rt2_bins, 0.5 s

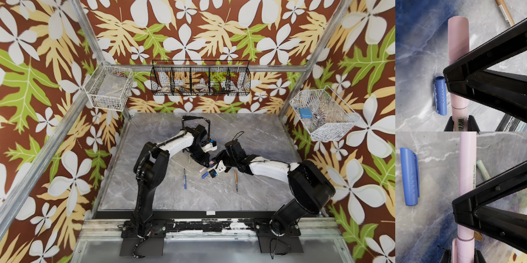R 312 -35 87, 40 57 -72, 54 48 69, 16. L 287 10 88, -25 -46 -85, -67 -55 50, 10. Camera -119 67 884, 63 -1 -78, -1 -100 0

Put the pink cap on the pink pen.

0 128 128 127 128 128 128 255 128 128 128 128 128 128 255
